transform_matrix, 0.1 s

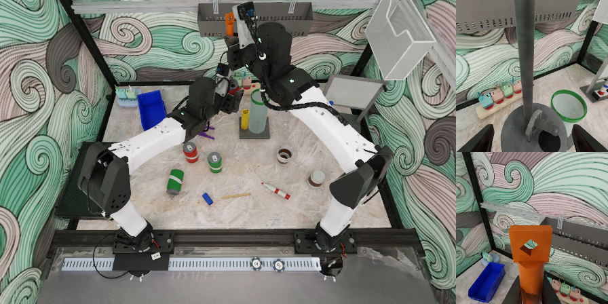R 439 5 467, 85 52 -8, 52 -86 -1, 18. L 436 6 283, 83 -48 -28, -50 -87 1, 78. Camera -157 2 876, 51 2 -86, 0 -100 -2
right matrix: 0.071 0.516 0.854 0.439 0.034 -0.856 0.515 0.005 0.997 -0.007 -0.078 0.467; gripper: 0.018
left matrix: 0.245 -0.499 0.831 0.436 -0.133 -0.867 -0.481 0.006 0.960 0.007 -0.279 0.283; gripper: 0.078

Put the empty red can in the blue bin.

right matrix: 0.071 0.516 0.854 0.439 0.043 -0.856 0.514 0.006 0.997 0.000 -0.083 0.466; gripper: 0.013
left matrix: 0.246 -0.498 0.832 0.436 -0.132 -0.867 -0.480 0.006 0.960 0.009 -0.279 0.283; gripper: 0.070
